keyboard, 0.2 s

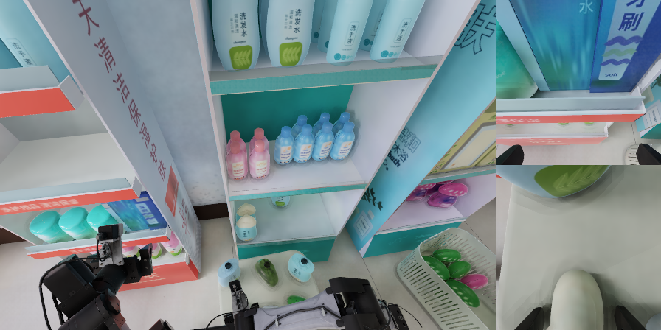R -43 839 129, -11 91 40, 95 -2 30, 60. L -329 575 235, -9 55 83, 99 1 11, 92. Camera 884, -2 73 68, 100 3 0

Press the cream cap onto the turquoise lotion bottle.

R> a1 x40
